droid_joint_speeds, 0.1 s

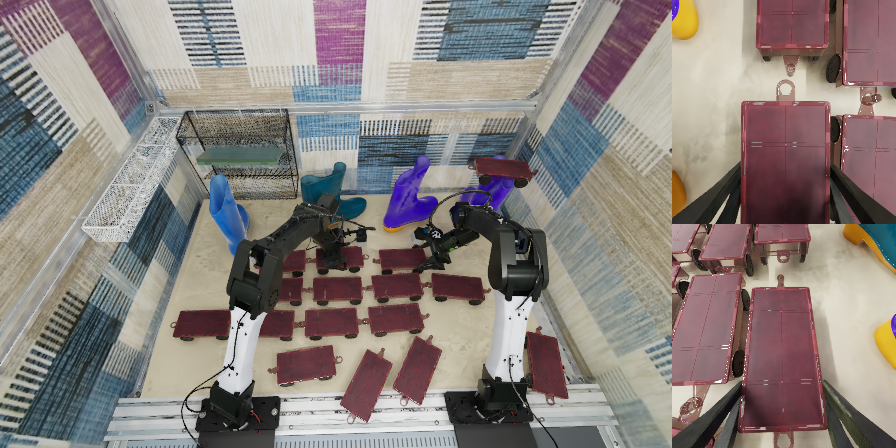R joints -4 129 96 -62 -46 -95, 416 -211 46, -2 71 -70, 100 0 -3, 75. L joints -26 130 109 -56 22 59, 414 37 62, 1 -43 -90, -100 -5 1, 75. Camera -114 57 879, 63 0 -78, -2 -100 -2

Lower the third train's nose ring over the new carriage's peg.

[0.01, -0.02, -0.02, 0.02, 0.04, 0.02, 0.31, -0.01, -0.01, 0.01, -0.01, 0.00, -0.01, 0.25]
